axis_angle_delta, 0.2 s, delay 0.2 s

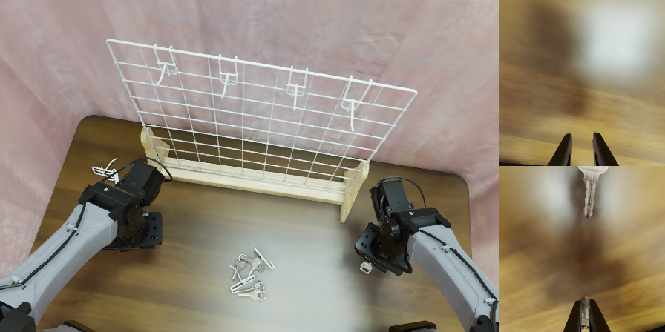R 189 -278 45, -1 0 -100, -57 -82 1, 9. L 222 216 77, 0 1 -100, 8 -100 -1, 22. Camera 16 2 947, 40 -1 -92, -1 -100 1

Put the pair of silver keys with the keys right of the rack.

right position: 8.5 -8.8 -0.6; rotation: 0.10 -0.05 0.99 5.3; gripper: 0.5
left position: -1.2 -10.1 0.0; rotation: -0.01 0.03 1.00 18.4; gripper: 2.3
